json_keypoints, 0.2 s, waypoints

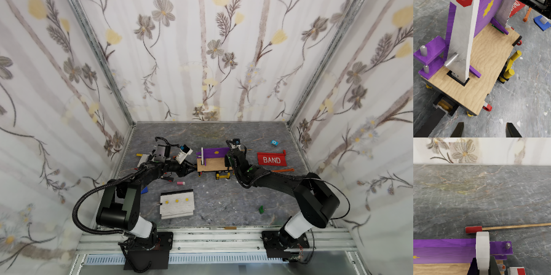R 389 -88 140, 87 6 -49, 6 -100 -1, 9. L 318 126 113, 26 -79 -55, -78 -51 36, 37. Camera -127 63 893, 64 -2 -77, -1 -100 1
{"right": {"points": [283.9, -95.2, 198.2, 387.6, -73.5, 140.0, 389.4, -102.8, 139.8]}, "left": {"points": [286.9, 220.7, 179.2, 295.6, 111.1, 123.3, 340.7, 140.1, 102.8]}}

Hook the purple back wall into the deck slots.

{"right": {"points": [285.6, -94.3, 189.4, 388.9, -77.2, 129.8, 390.3, -97.1, 129.9]}, "left": {"points": [287.6, 221.1, 179.4, 295.4, 111.1, 123.9, 341.0, 140.3, 102.7]}}
